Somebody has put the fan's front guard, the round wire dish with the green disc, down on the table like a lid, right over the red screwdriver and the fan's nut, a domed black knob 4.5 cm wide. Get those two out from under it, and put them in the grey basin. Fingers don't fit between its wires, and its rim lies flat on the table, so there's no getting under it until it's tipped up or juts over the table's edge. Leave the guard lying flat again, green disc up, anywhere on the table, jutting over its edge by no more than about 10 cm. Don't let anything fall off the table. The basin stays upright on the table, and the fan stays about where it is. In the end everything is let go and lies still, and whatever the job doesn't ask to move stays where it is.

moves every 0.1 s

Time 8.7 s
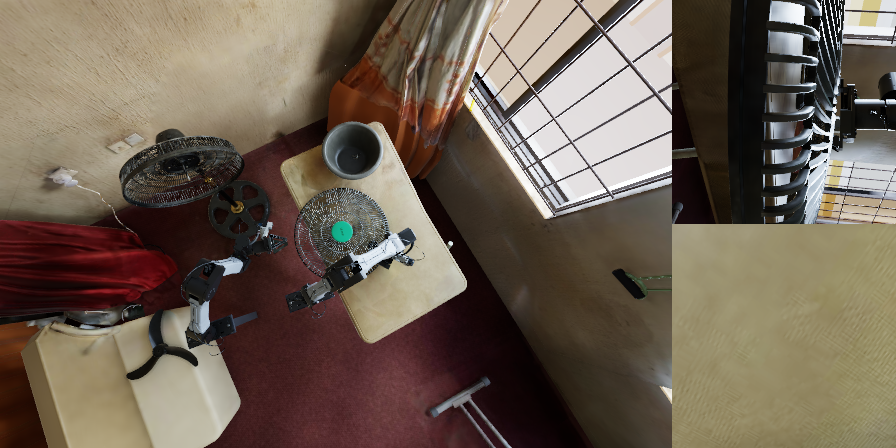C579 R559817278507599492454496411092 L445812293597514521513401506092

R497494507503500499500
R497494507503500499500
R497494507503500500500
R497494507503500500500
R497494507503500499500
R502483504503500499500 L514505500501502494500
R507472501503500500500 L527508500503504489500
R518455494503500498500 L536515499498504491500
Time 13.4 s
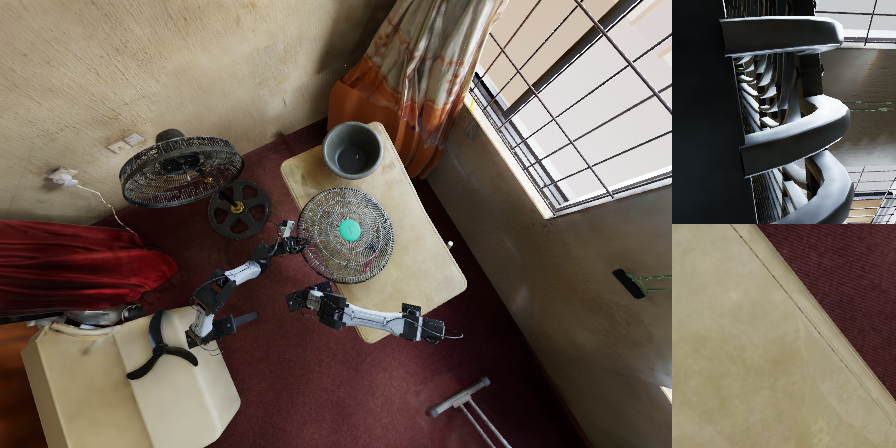C579 R572781211520598496480500402071 L475782289596490525489401502022

R502495497 L526390487508491485478
R502497498 L521387490508491486479
R502497498 L507381492508494488480
R502497498 L494375493508496490482
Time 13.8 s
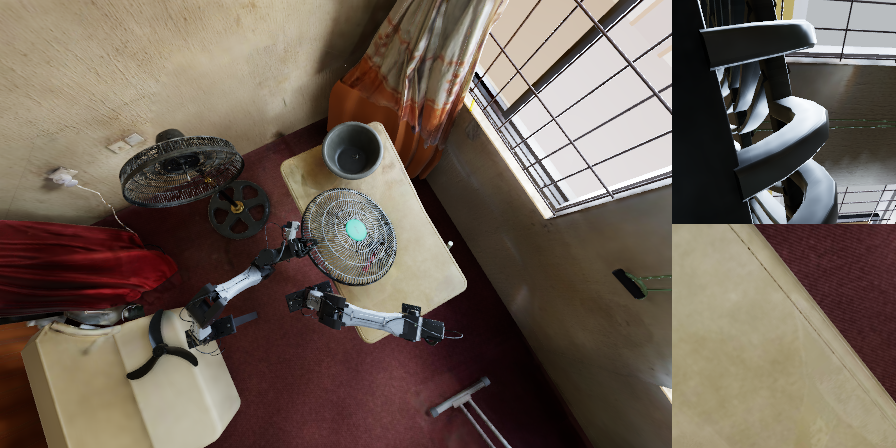C579 R572781211521598495480500402071 L484761286594489532487401503017

R502497498 L477374496509498492483
R502497498 L466375498509499492484
R502497499 L449370504513497491485
R502497499 L436363508516494489485
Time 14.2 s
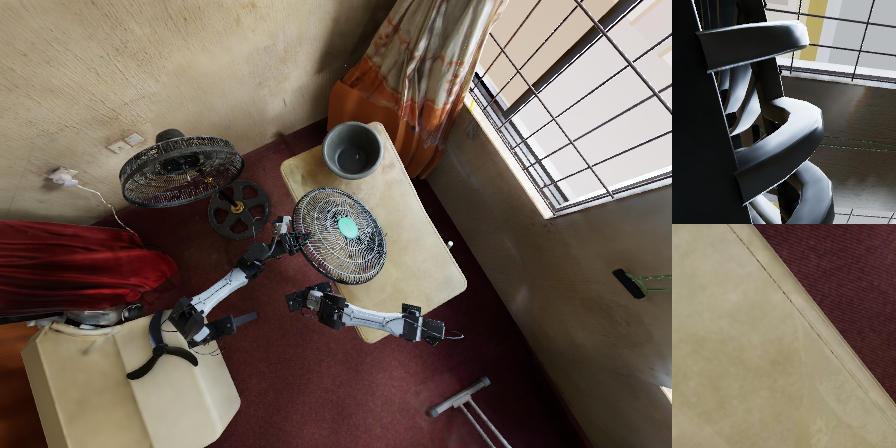C579 R572781211521598495480500402071 L476747290593502536497401513016

R501497499 L426359508519494488490
R501498499 L423358506521494488490
R501498499 L421362499522496490490
R501498499 L422370493522497492490
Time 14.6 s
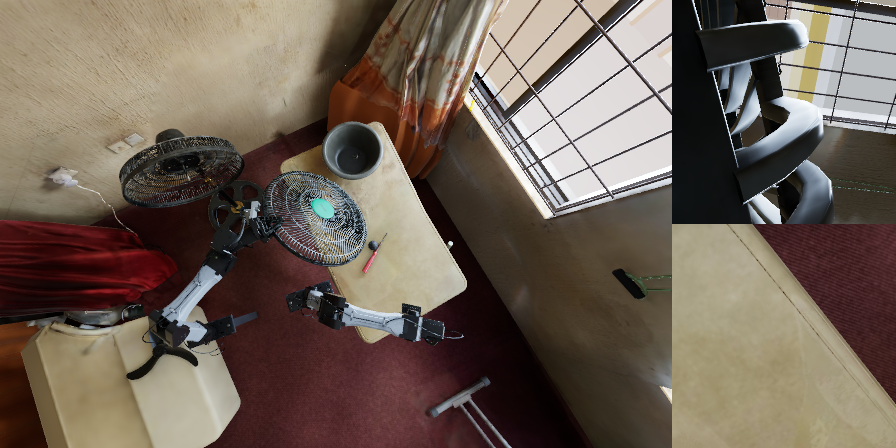C579 R572781211521598495480500402071 L456730300589503546497401513016

R497498511500502499500 L422376481522498494490
R492498523500503498500 L423379470522498495490
R482501544500507498500 L424381454522497497490
R475505563500509499500 L426381443524496499490
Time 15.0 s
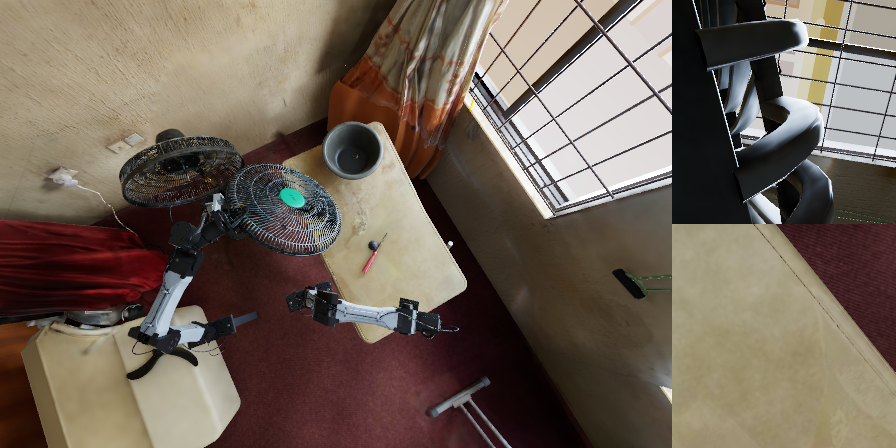C579 R569779219525597495479501402071 L429712303582509556500401516016

R471509572499512500500 L431385429525495501490
R471510571499515500500 L435390421526495502490
R470511568498517500500 L439399414525495503490
R470511566498519499500 L443407411524495504490
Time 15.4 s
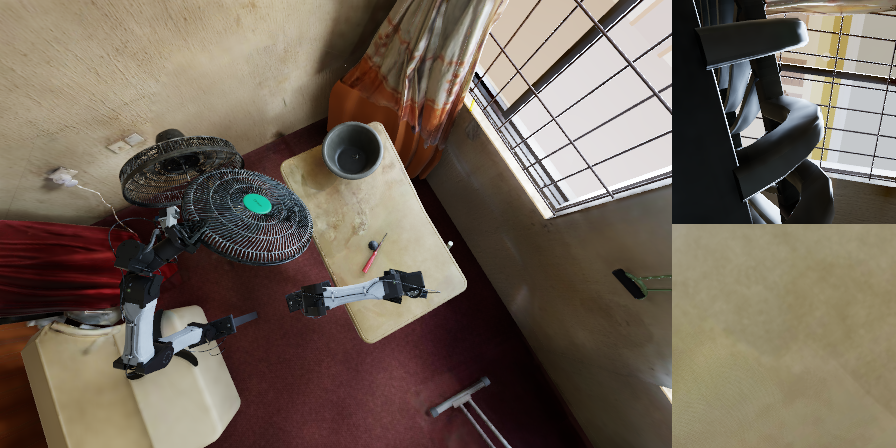C579 R561779242526596494475501403071 L409696290576513564504401515016

R470510565497520498500 L449415412524495505490
R469510563497521498500 L454420415524496506490
R468511562496521499500 L467430426523499506490
R471511562496521498500 L479440436522501506490
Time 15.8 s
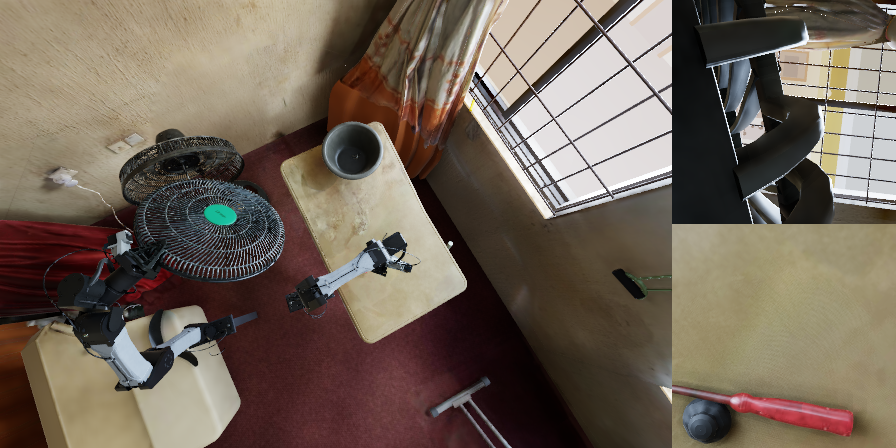C579 R548779270526596491463501407071 L388681271565514575507401512016

R477511563496521497500 L494464460515505504490
R479511561496520496500 L502485482507507502490
R486518545496517496500 L506490489506507501490
R492525530497515496500 L506485489508506501490
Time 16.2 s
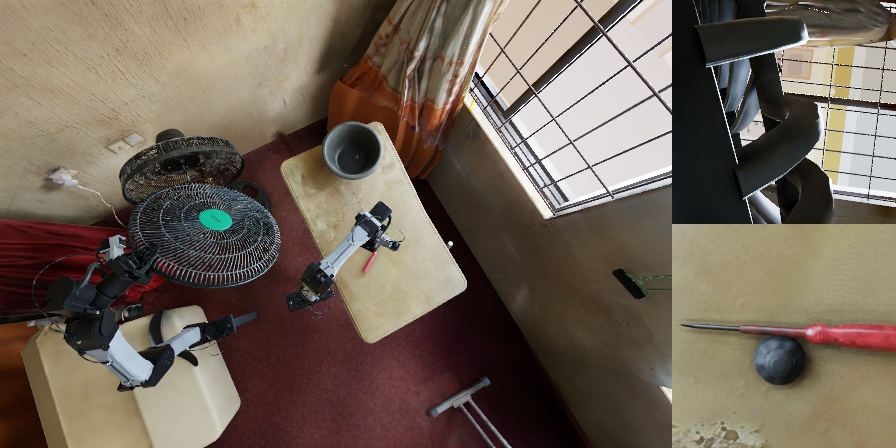C579 R541781289526596487451501413071 L386681270566516573507401515016

R497531512496511497500 L504488492507505501490
R500535505496507498500 L503494497504505500490
R498531499494504500500 L503493496504504500490
R496525496493502502500 L504489493506504500490
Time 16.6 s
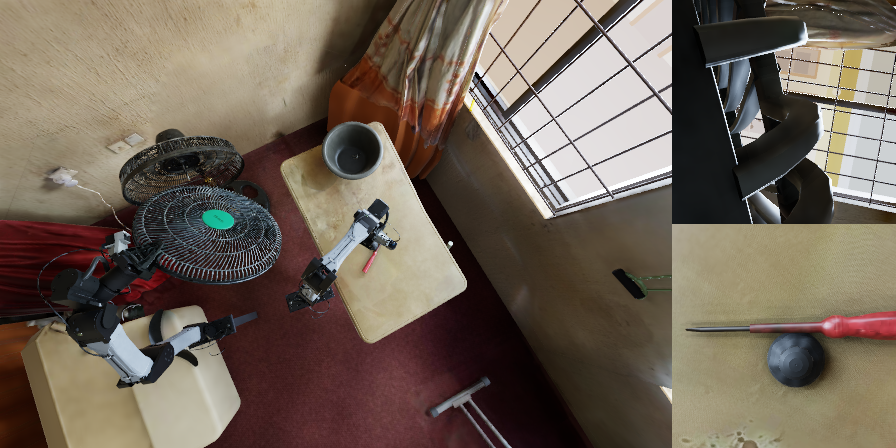C579 R541786292528595487445504416071 L385685273567519572506402520016

R497518497493501501500 L505482487509504501490
R497518498493501501500 L505479484511504501490
R497518498493501501500 L505478483511504501490
R497518498493500501500 L505478483511504501490
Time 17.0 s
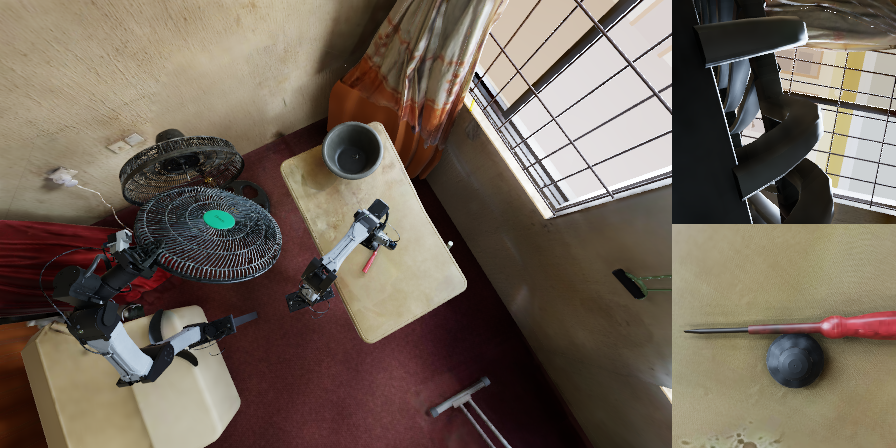C579 R541786292528595486445504417071 L385686274567520572506403522016

R497517498493500501500 L505477483511504501490
R497518498493500501500 L505477483511504501490
R497518498493500501500 L505477483512504501490
R497517498493500501500 L505477483512504501490
R496518498493500501500 L505477483511504501490
R496518498494500501500 L506475481512504501490
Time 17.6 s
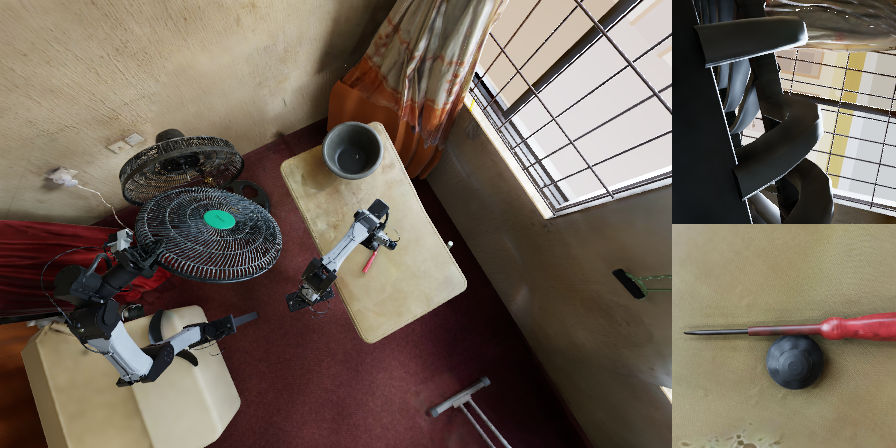C579 R541786292528595486445504417071 L385687274567521572506403522016

R496518499494500502500 L506474481512504501490
R496517499494500502500 L506474481512504501490
R497516499494500501500 L505474481512504501490
R497516499494500501500 L506474481512504501490
R497516499494500502500 L506474481512504501490
R497516499494500502500 L505474481512504501490
R497516499494500501500 L505474481512504501490
R497516499494500501500 L506474481512504501490
R497516499494500501500 L506474481512504501490
R497516499494500502500 L506474481512504501490
R497516499494500502500 L506474481512504501490
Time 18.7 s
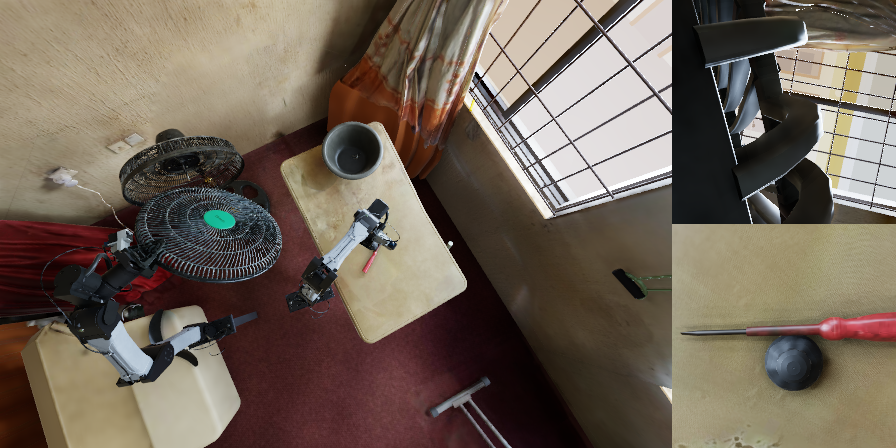C579 R541788292528595485445503417071 L385687274567521571506403522016

R497514498494500501500 L505474481512504501490
R497511498495500501500 L505475481512504501490
R497511498495500501500 L505479482510503501490
R497511498495500501500 L505482484508502501490
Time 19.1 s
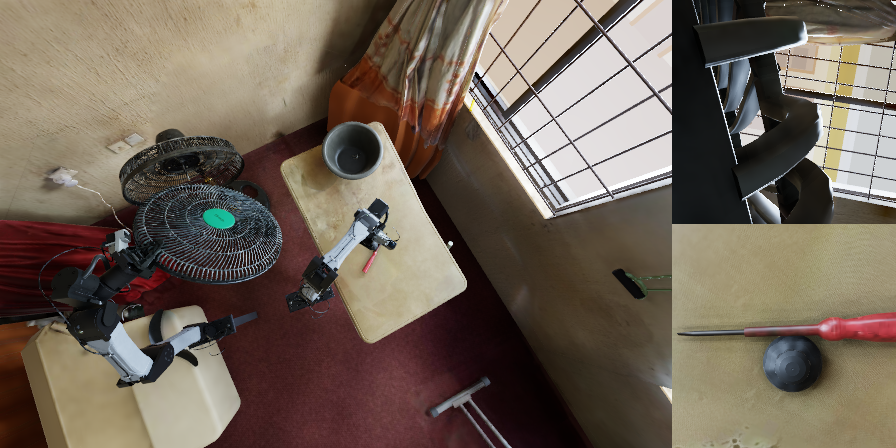C579 R541788292527595485445503417071 L385684273568518571506402519016

R497511498495500501500 L504483485508502501490
R497511498495500501500 L504484486507502501490
R497511498496500501500 L504484486507502501490
R497511498496500501500 L504484486508502501490
R497510498496500501500 L504485486507502501490
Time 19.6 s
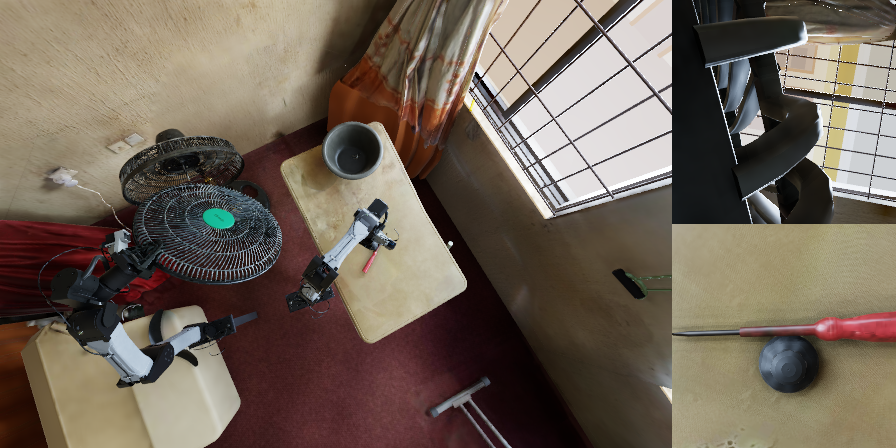C579 R541789292527595484445502417071 L385684273568517571506402518016

R498508499497500501500 L504485486507502501490
R498508499497500501500 L504485486507502501490
R498507499497500501500 L504486486507502501490
R498507499497500501500 L504486486507502501490
R498507499497500500500 L504486486506502501490
R498507499 L503486486506502501490
R498507499497500501500 L504486486507502501490
R499507499 L503486487507502501490
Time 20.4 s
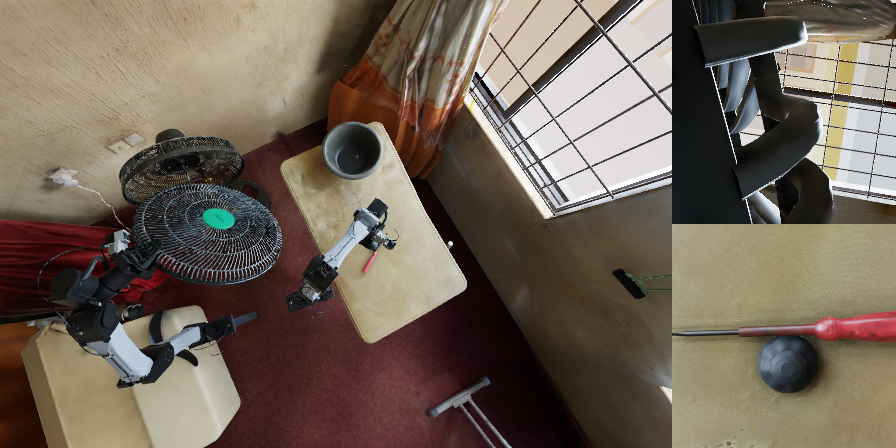C579 R541789292527595483445501417071 L386684273568517571506402518016

R499507499 L503486487506502501490
R499506499 L503486487506502501490
R499506499 L503486487507502501490
R499506499 L503487488506501501490
R499506499 L503488489506501501490
R499506499 L502488489506501501490
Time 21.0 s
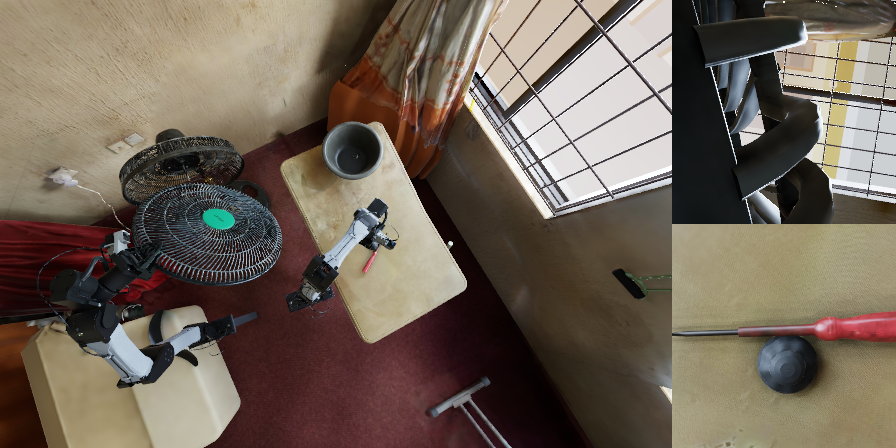C579 R541789292527595483445501417071 L386683272568517571506402517016

R502519496497501500500 L502488489506501501490
R504532493497502500500 L502488489506501501490
R506548490497503500500 L502488489506501501490
R508556486497504500500 L502488489506501501490
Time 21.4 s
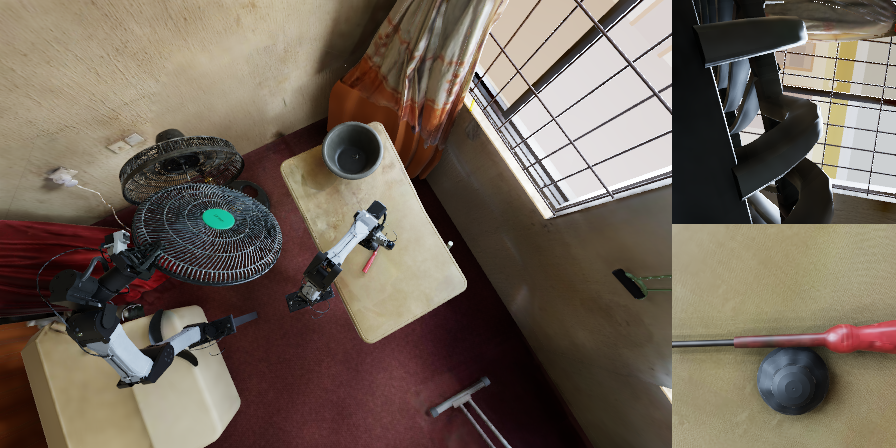C579 R542800292528594482444501417071 L386683272568516571507402516016

R505551487497503500500 L502489489506501501490
R503543487497503501500 L502491491504501501490
R502530491 L502496495
R503524492
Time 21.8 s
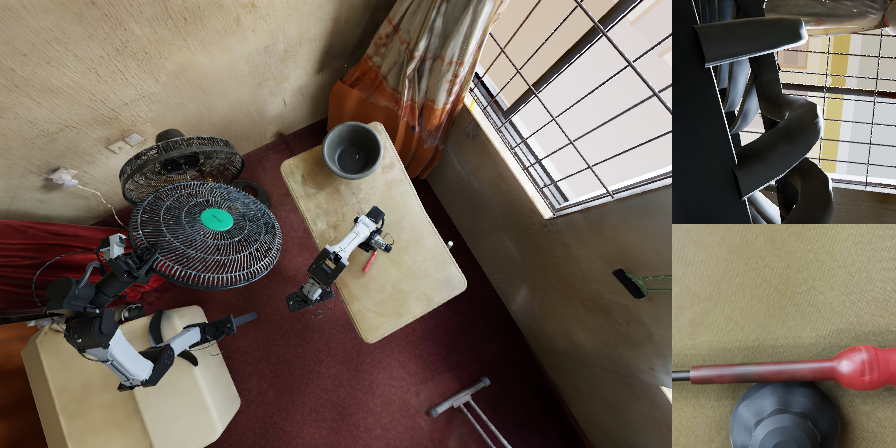C579 R542814290528594481443500418071 L386680269569514571507401512016

R503521492
R503521492
R502515492
R502509493
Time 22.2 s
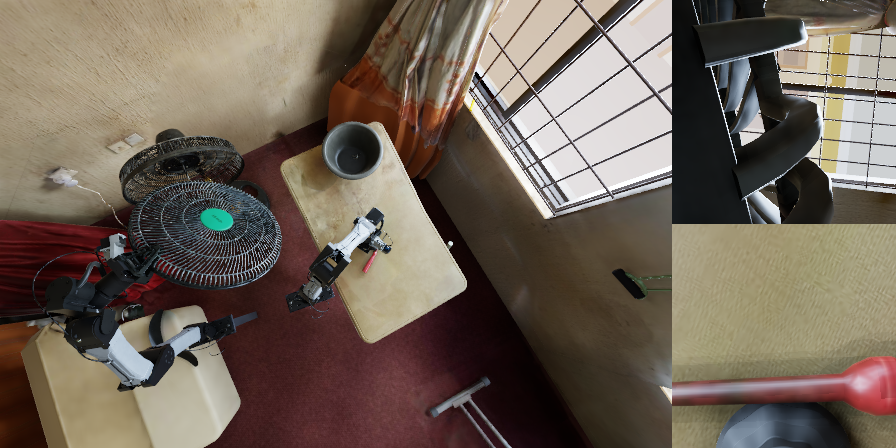C579 R542819290528594481443500418071 L386680269569514571508401512016

R502505493499501500460
R502505493499501500460
R501505493499501501460
R501506494499501501460
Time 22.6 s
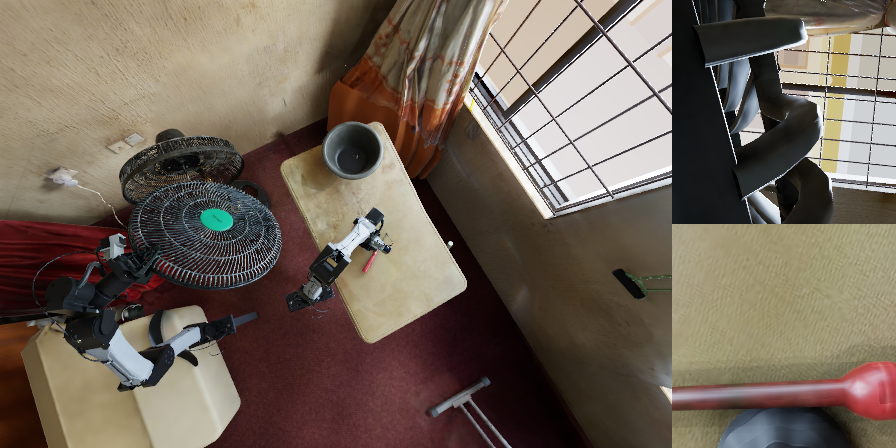C579 R543819290529594480443500418043 L386680269569514571508401512016

R501505494499501501460
R501505494499501501460
R501506494
R501506494
R501491496
R502477497
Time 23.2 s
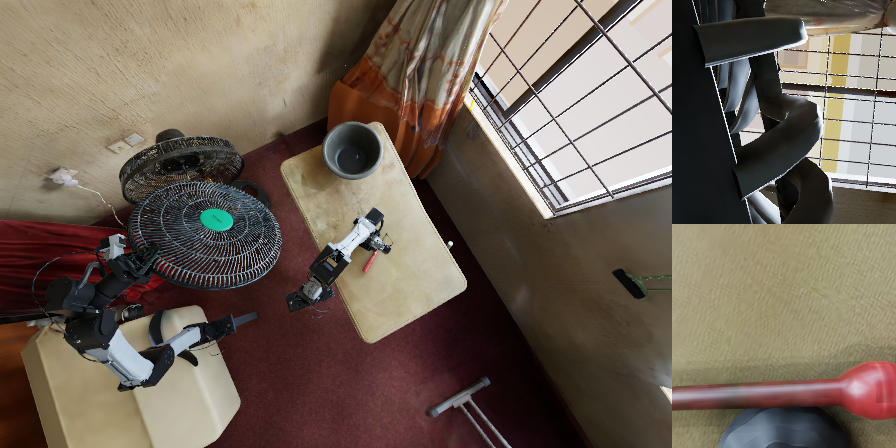C579 R542818289527594478443498418043 L386680269569514571508401511016

R503452506
R507429520504501497490
R507430537507489492490
R502440549509476489490
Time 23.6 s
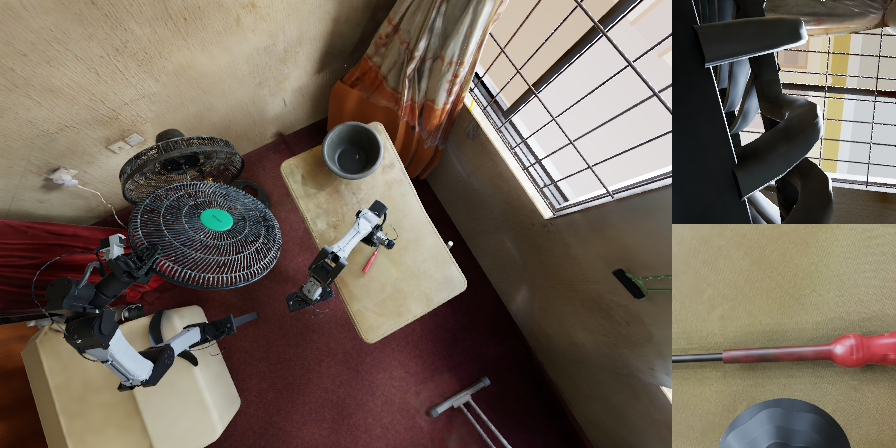C579 R542803294528594479447497415043 L386680269569514571508401512016

R493453556506464489490
R490459560503458488490
R491459564503456487490
R490458565503455487490
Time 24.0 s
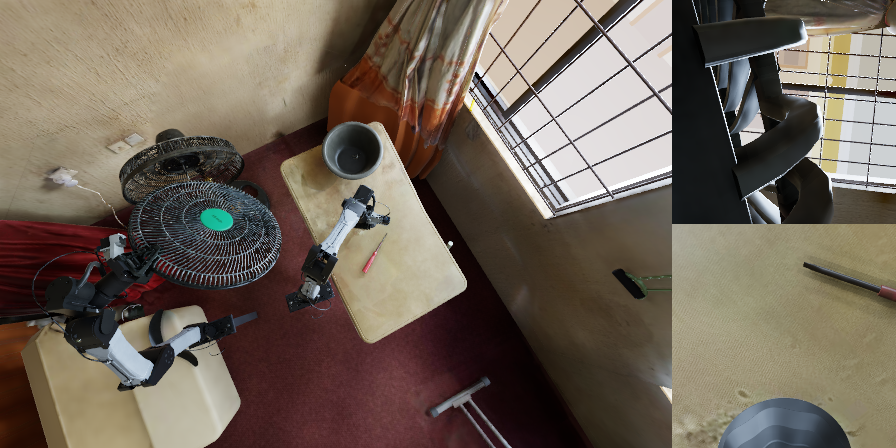C579 R538794314542591498485504401043 L386680269569514571508401512016

R491457565503454487490
R490459564502454487490
R488462564500453487490
R485466566499452488490
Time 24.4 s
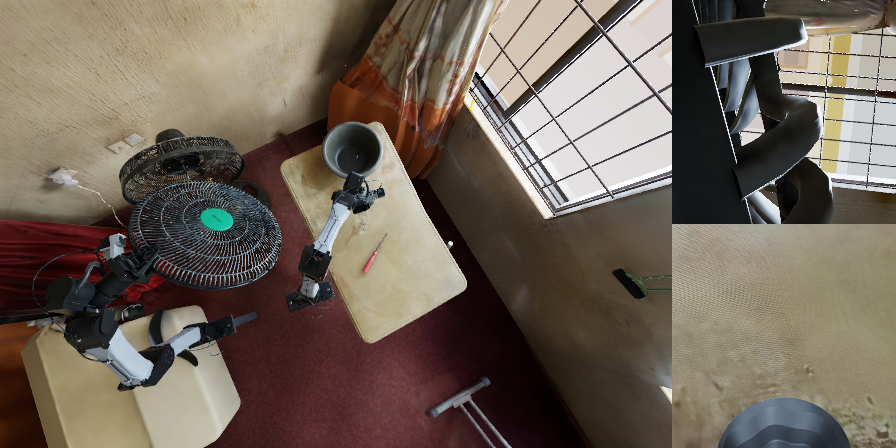C579 R535783335550584523530508405043 L386680269569514571508401512016

R483475568499451488490
R482482569498451489490
R480489569499454490490
R479492571502458491490
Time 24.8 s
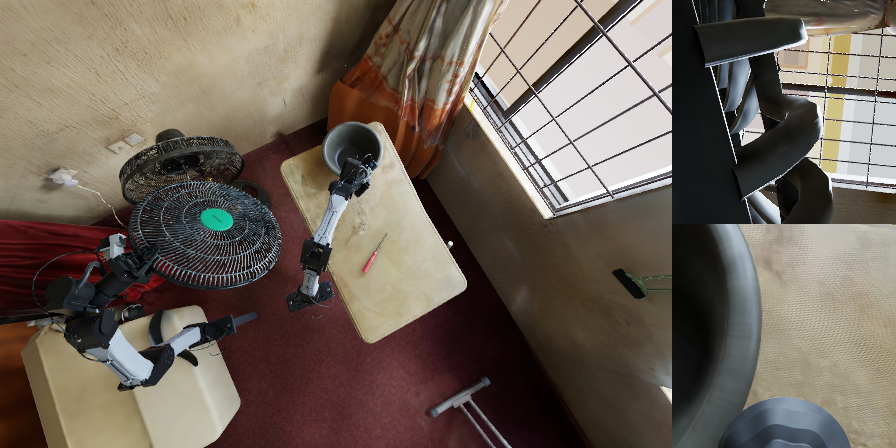C579 R532778353546579542565502424043 L386680269569514571508401512016

R477500572504463493490
R475505573506466494490
R475511572507469495490
R475514571508470496490
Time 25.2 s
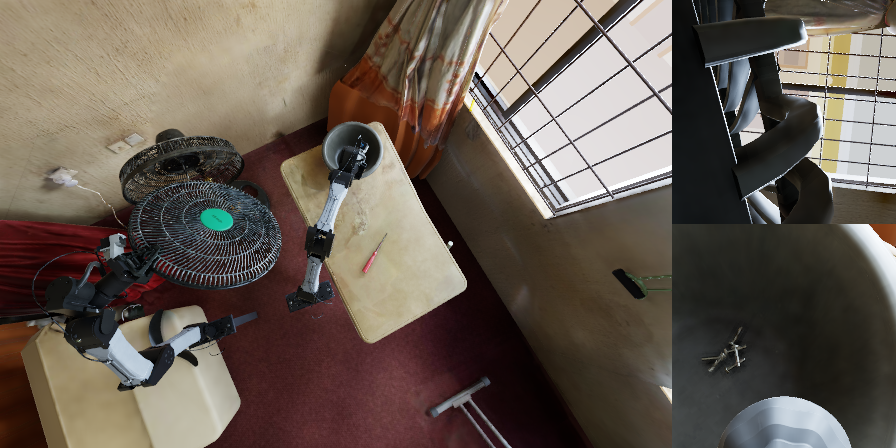C579 R527782376535573558586500449043 L386680269569514571508401512016

R478510559508475496490
R480506548507479497490
R485497530505485498490
R489491517504489499490
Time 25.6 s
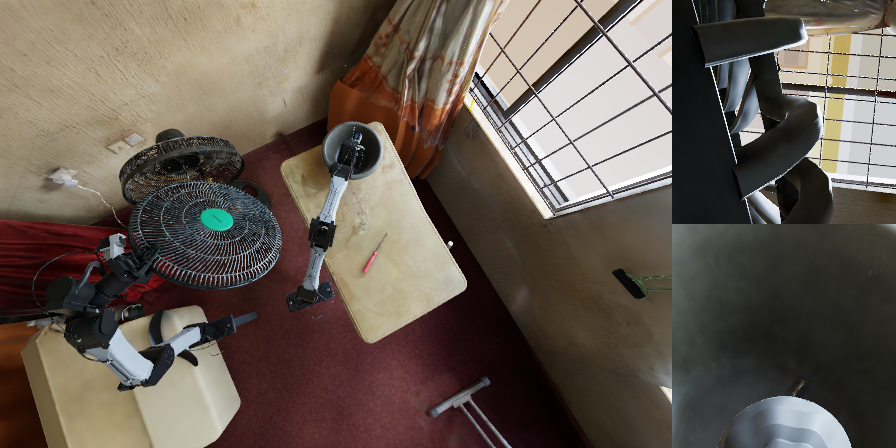C579 R523788392526569567594499465043 L386680269569514571508401512016

R492490508503493500490
R493490506503495500490
R494493505503495501490
R494493505502495501490
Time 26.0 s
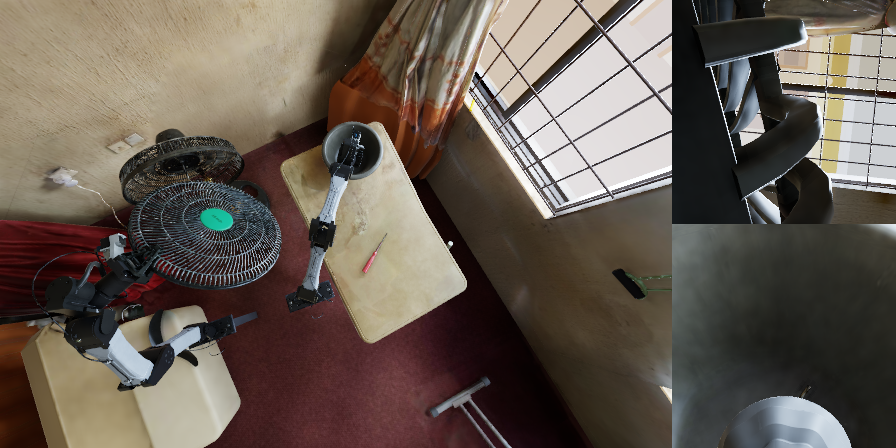C579 R522787393525569569595498468043 L386680269569514571508401512016

R494493504502496501490
R495493505503496500490
R495494504502496500490
R495495504502496500490
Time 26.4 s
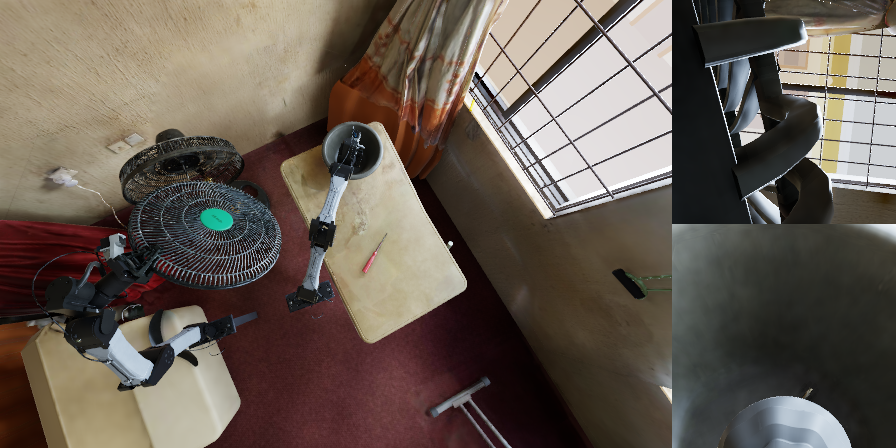C579 R522787393524568569595499468043 L386680269569514571508401512016

R495495504502496501490
R495495503502496501490
R495495503502496501490
R495496503502496501490
R495495503502497501490
R495496503502497501490
R495496503502497501490
R495496503502497501490
R495496503501497501490
R495496503501497501490
R496510507500497501490
R497524511499497501490
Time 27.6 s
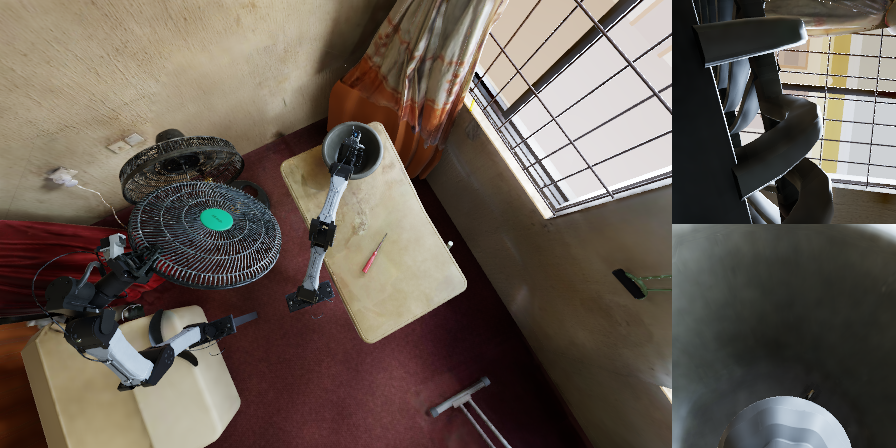C579 R522788394524568569595499469043 L386680269569514571508401512016

R497541515498497502490
R497551517497496502490
R497542515498496501490
R496528513500497501490
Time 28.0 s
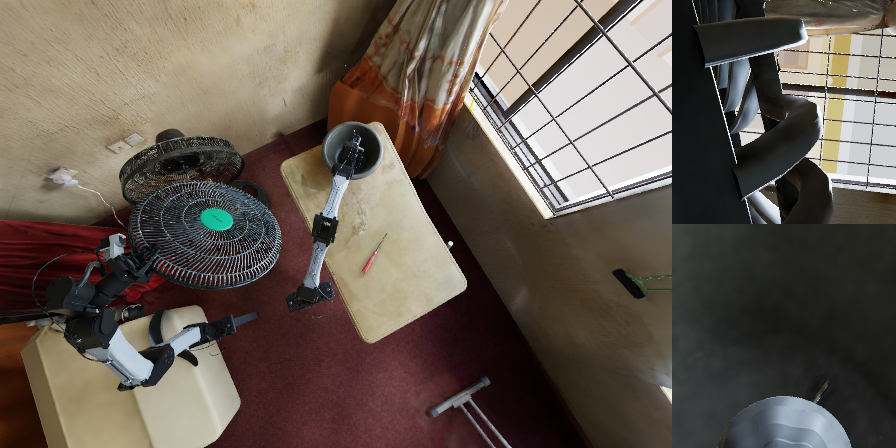C579 R523804396522573565595499469043 L386680269569514571508401512016

R496513512503497500490
R496506512504497500490
R496502509503497500490
R495504505501497500490
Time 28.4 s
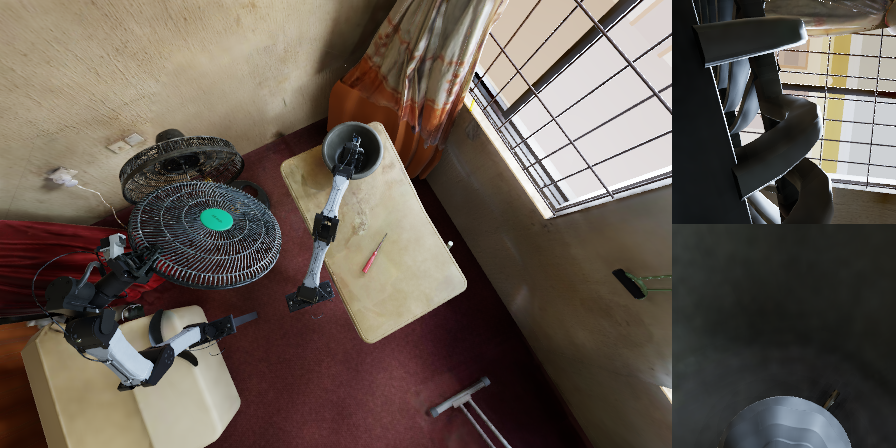C579 R523809398522572566595499469043 L386680269569514571508401512016

R495501505502497500516
R495497505502497500516
R495500503501497501514
R494500502500497501500
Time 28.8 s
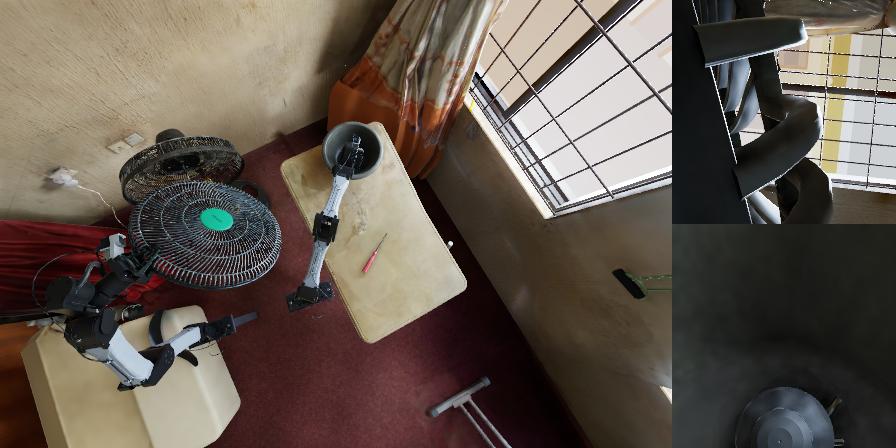C579 R523809399522571567595499469057 L386680269569514571508401512016

R494500502
R494499502
R495499503
R495499503
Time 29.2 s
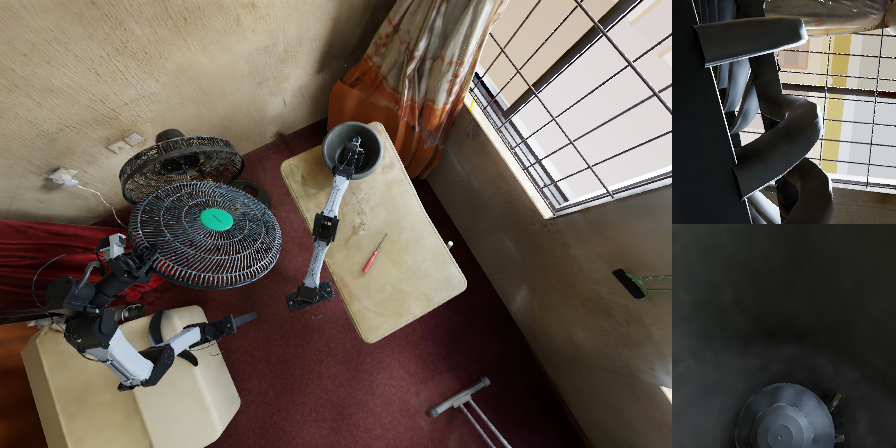C579 R523809399522572566595499469058 L386680269569514571508401512016

R495498504501497500500
R495499503501497500500
R495499503501497500500
R495500503
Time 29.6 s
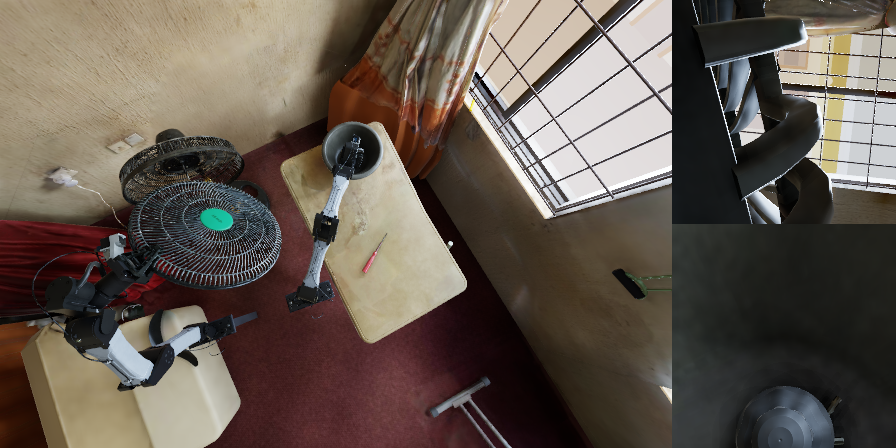C579 R523809399522571567595499470058 L386680269569514571508401512016

R495501502
R495500502
R494501502
R494499502
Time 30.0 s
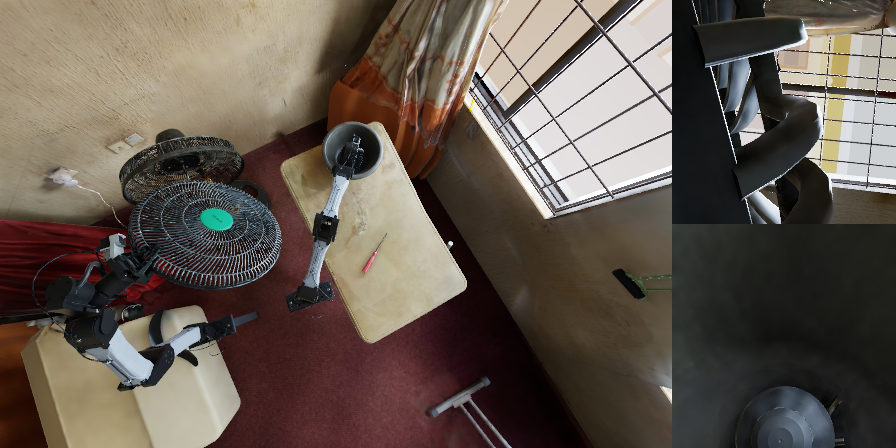C579 R523809399522571567595499470058 L386680269569514571508401512016

R495500502
R495499502
R495499502
R495499502
R495485500502497500500
R495470499504498500500
R495443493507498499500
R497409491512498497500
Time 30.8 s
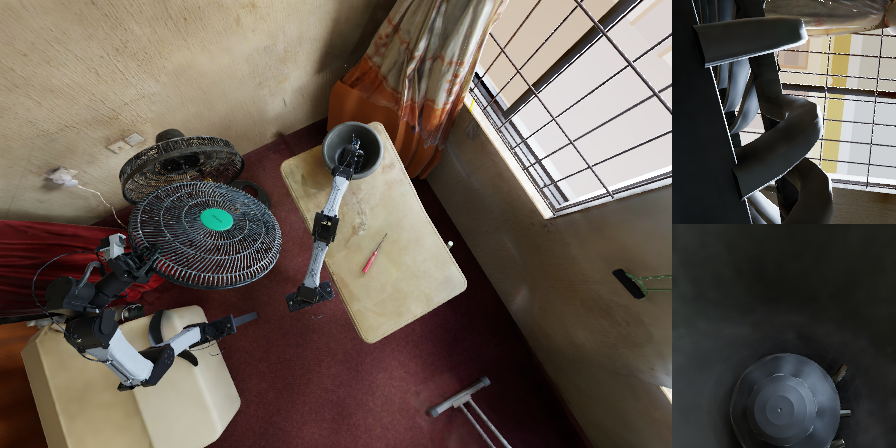C579 R522811396521574564595499470058 L386680269569514571508401512016

R501395472508501499500
R506399453502504501500
R509426432493508505500
R517449422488511506500
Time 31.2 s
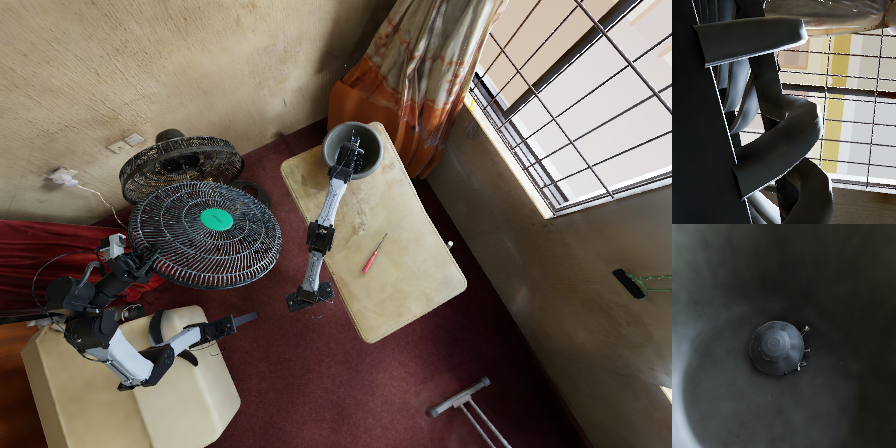C579 R520787384521576562595499469058 L386680269569514571508401512016

R523466415485513508500
R524471414485514507500
R522473416491511505496
R519474418496507503500
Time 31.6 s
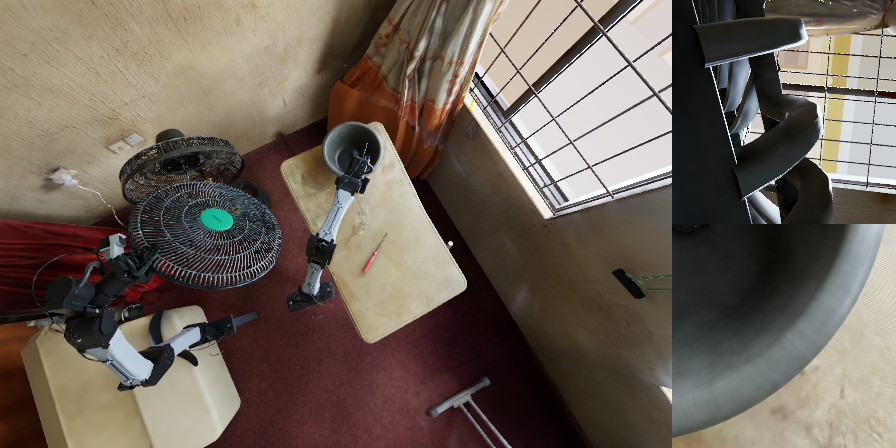C579 R526782351520590539590499456056 L386680269569514571508401512016

R517480417497504502500
R515484418498502502500
R512490420498500503500
R511494421498499503500
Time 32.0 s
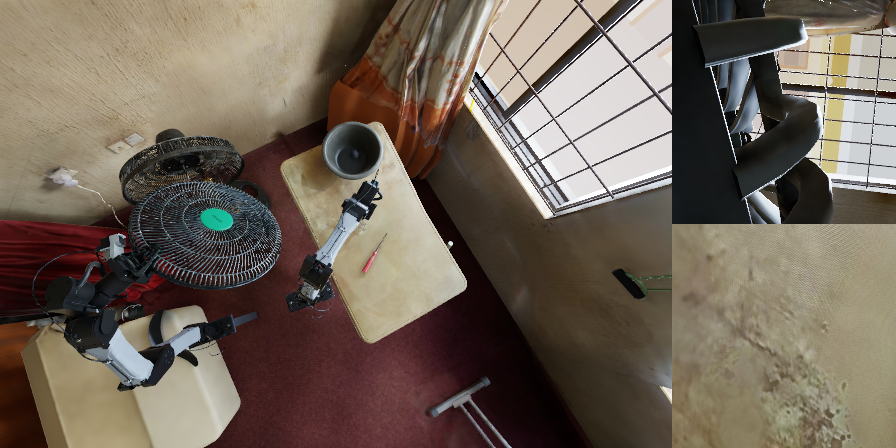C579 R532780323519593531586499449055 L386680269569514571508401512016

R510495421497498503500
R509496421497497503500
R508497421497496503500
R507497421497496503500
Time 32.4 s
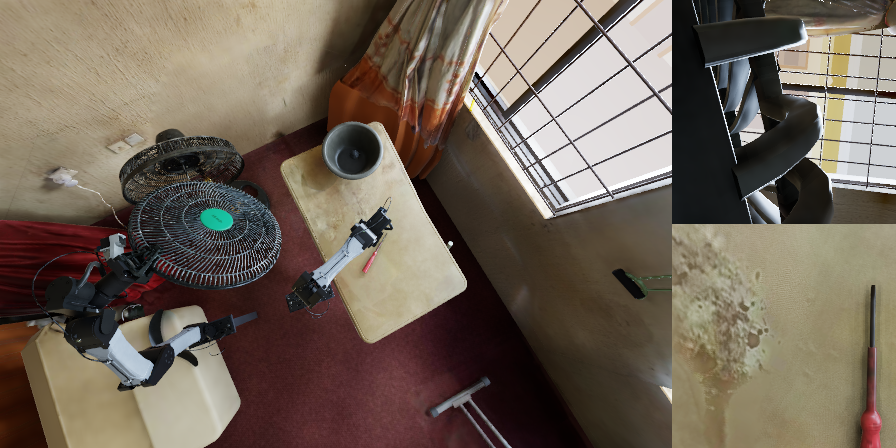C579 R536781298517596524584499446055 L386680269569514571508401512016

R506498424497495503500
R506499428498495503500
R503505446499494502500
R501511462500494501500
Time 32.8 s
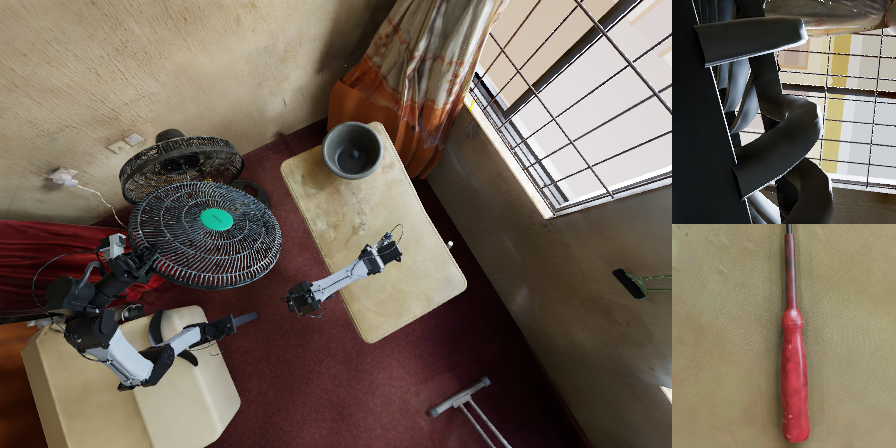C579 R540784271512598517583499445055 L386680269569514571508401512016

R497518482502493501500
R498520493503495499500
R497511499504496499500
R497501500503498499500
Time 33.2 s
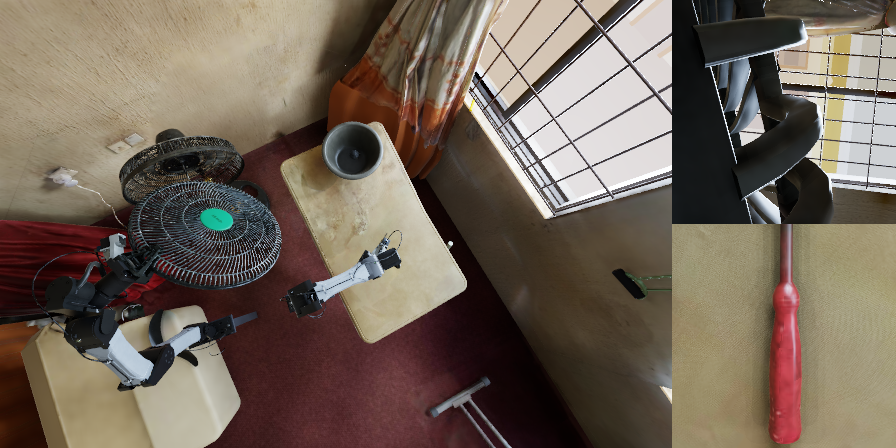C579 R539792268510598516586500448055 L386680269569514571508401512016

R499494501504499498500
R500493501504499498500
R499494501504499499500
R499494501504499499500
R499494501504499499500
R499494501504499499500
R499494501504500499500
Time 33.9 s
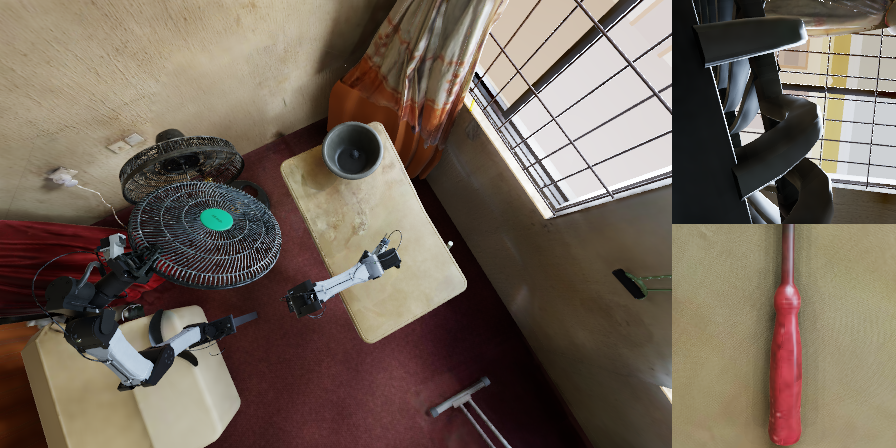C579 R539792268510598517586500449055 L386680269569514571508401512016

R499494501504500499500
R499494501504500499500
R499494500504500499500
R499494501504500499500
R500494500503500499500
R500495500
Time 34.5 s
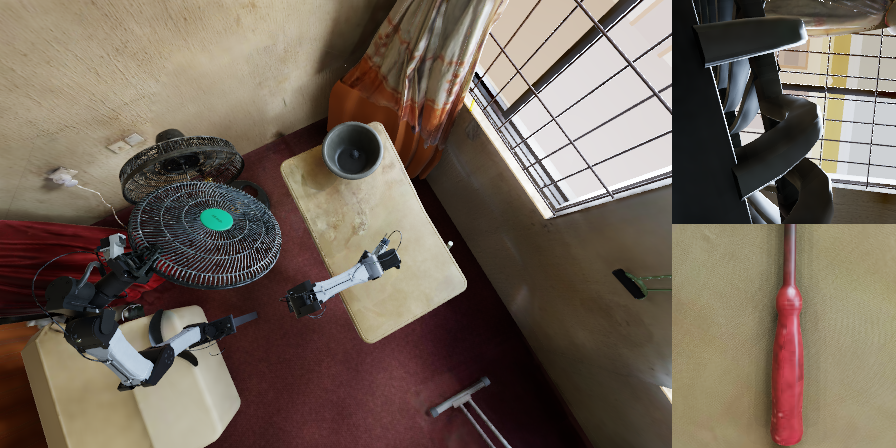C579 R539791268510598518586500449055 L386680269569514571508401512016

R500495500
R500495500
R500496500
R500496500
R500497500
hold
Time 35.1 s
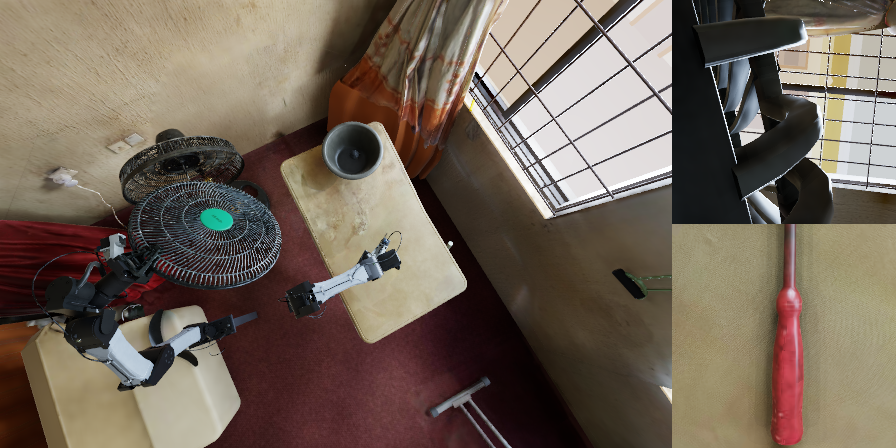C579 R539790268511598519586501449055 L386680269569514571508401512016

hold
hold
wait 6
R502514503
R504528506
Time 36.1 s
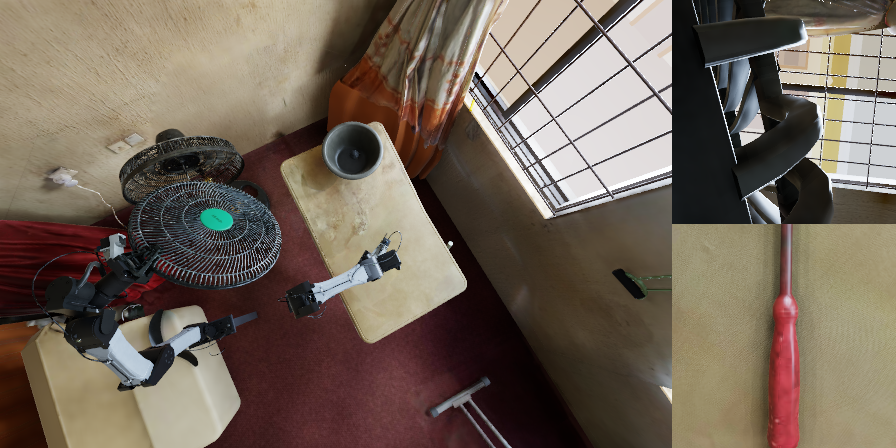C579 R540791269513597521586499449055 L386680269569514571508401512016

R503547509
R500560510498501504500
R496561506497502506500
R491554504497501506500
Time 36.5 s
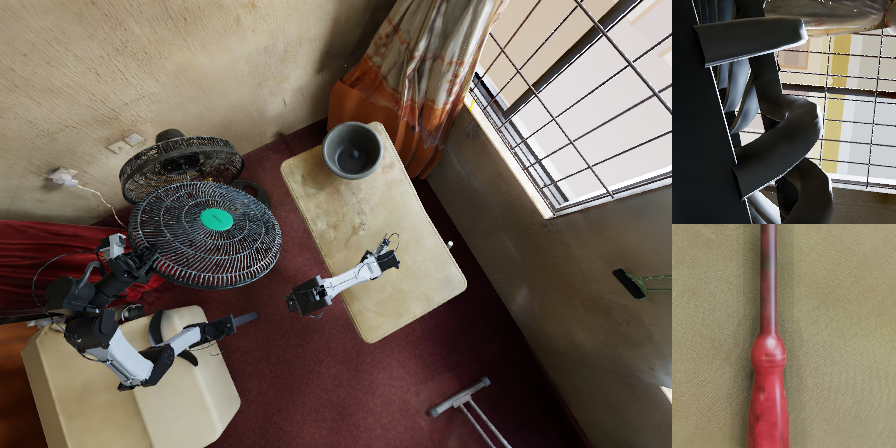C579 R543807271515596522586498448055 L386680269569514571508401512016

R492540502497501504500
R493533502498500504500
R493531502497500504500
R493531501497500504500
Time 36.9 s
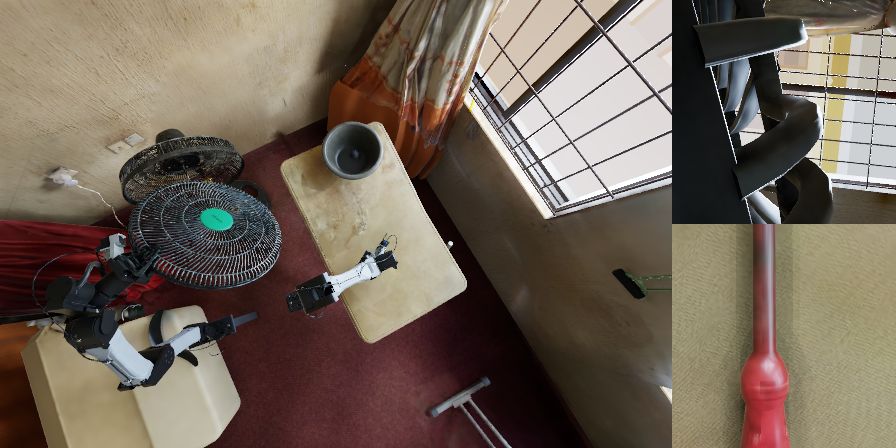C579 R543814271515596522585499448055 L386680269569514571508401512016

R492524501497500504500
R492517501497500504500
R493512501498500503460
R494511502498500503460
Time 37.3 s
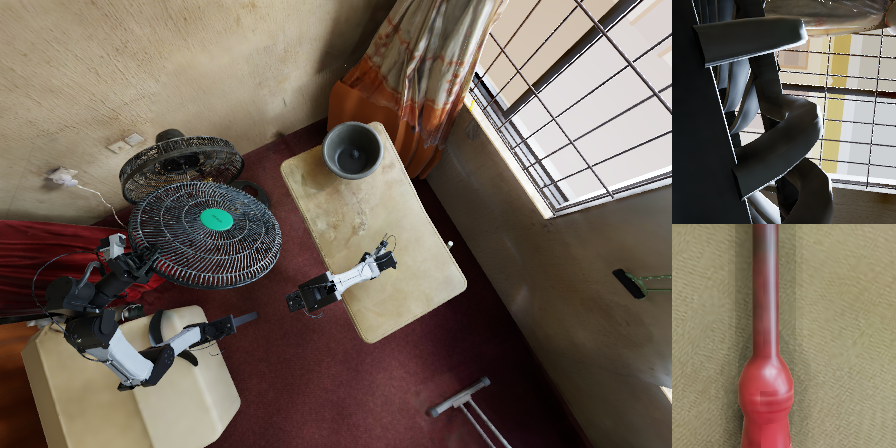C579 R543817271514597521586499448027 L386680269569514571508401512016

R494511502498500503467
R494511502498500503479
R494511502498500503480
R494511502498500503480
R494511502498500503490
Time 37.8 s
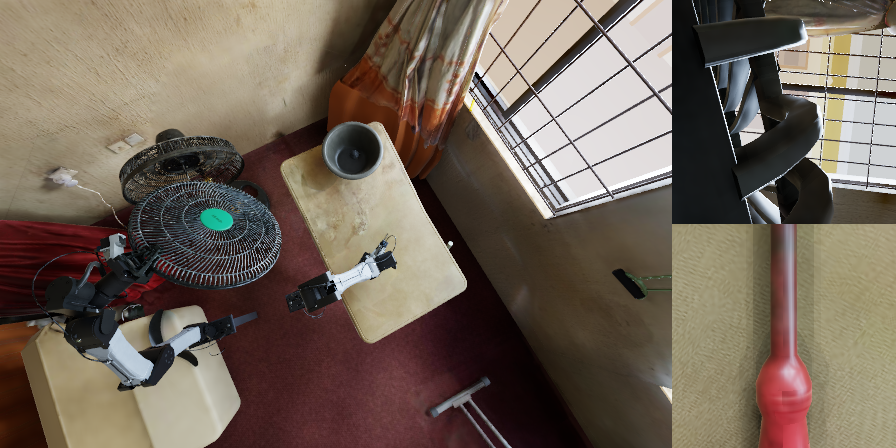C579 R543817271514597521585499448021 L386680269569514571508401512016

R494511501498500503490
R494497502498500503490
R495483504498500503490
R496459512
